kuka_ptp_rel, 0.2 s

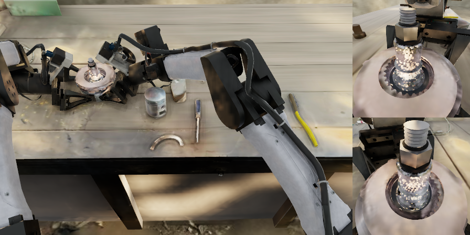R joints 33 157 122 -5 -43 -30, 483 199 21, 10 88 -46, 99 -11 0, 92. L joints 21 159 125 -81 71 115, 479 260 19, 20 -93 -30, -98 -22 2, 92. Camera -82 15 568, 63 -1 -78, -2 -100 0

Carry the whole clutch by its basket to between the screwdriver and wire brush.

R: PTP_REL {A1 -0.58, A2 -0.50, A3 2.64, A4 -3.87, A5 1.13, A6 -1.60}
R: GRIP(86.2)
L: PTP_REL {A1 0.57, A2 -2.72, A3 -1.62, A4 3.11, A5 -1.20, A6 -3.17}
L: GRIP(86.4)
